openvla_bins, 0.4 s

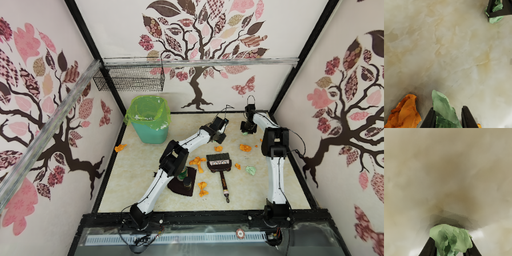R 381 28 1095, 9 43 90, 96 21 -20, 28. L 183 55 1011, 42 12 90, 74 53 -42, 27. Camera 888, -1 -63 -77

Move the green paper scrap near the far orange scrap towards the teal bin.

127 118 104 124 128 128 0 101 77 67 141 130 121 0
